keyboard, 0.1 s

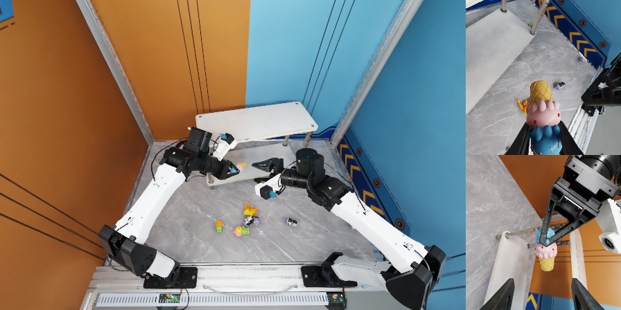R 79 560 390, -86 33 40, -15 -89 42, 59. L 1 577 413, 74 63 24, 58 -40 -71, 29. Camera 897, -1 77 64, 100 1 0

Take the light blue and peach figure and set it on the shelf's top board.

R> d4 r2 s2 L> a2 r9 w7 i1 q1 j1 x6
